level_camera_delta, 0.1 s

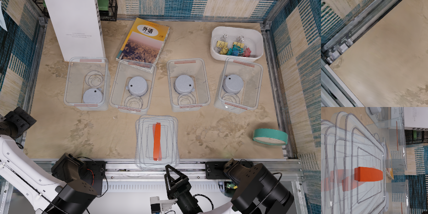R 46 765 -15, -52 28 81, 1 -94 33, 87. L -456 667 130, -31 91 27, 65 -1 76, 87. Camera 877, 2 96 30, 100 -3 0

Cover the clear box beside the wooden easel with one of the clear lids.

R501499500500500500501 L500500500500500500499
